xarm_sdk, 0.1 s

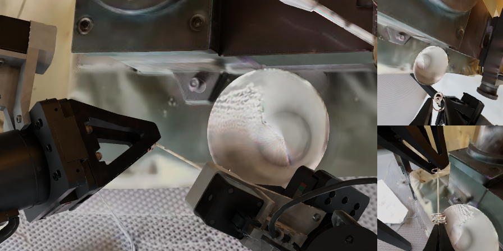R 191 13 123, 47 82 -32, 87 -50 0, 2. L 224 79 175, 33 -55 -77, 25 -73 63, 17. Camera 151 -200 722, 14 39 -91, 6 -92 -39
right.set_servo_cartesian([191.3, 12.8, 122.6, -179.7, -71.4, 59.7])
right.set_gripper_position(17)
left.set_servo_cartesian([224.5, 79.1, 175.5, 140.4, -6.2, 24.0])
left.set_gripper_position(155)

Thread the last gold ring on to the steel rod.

right.set_servo_cartesian([191.3, 12.8, 122.6, -179.8, -71.3, 59.7])
right.set_gripper_position(0)
left.set_servo_cartesian([216.2, 64.0, 161.8, 142.7, -3.9, 19.8])
left.set_gripper_position(147)
